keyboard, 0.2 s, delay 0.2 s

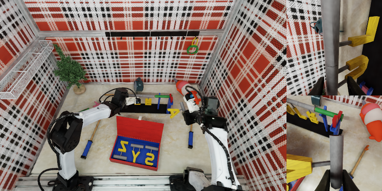R 233 648 423, -25 71 66, 94 1 35, 19. L -122 735 615, 11 53 84, -3 85 -53, 40. Camera 882, 0 76 65, 100 0 0

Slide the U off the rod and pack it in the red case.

R> x4 L> w1
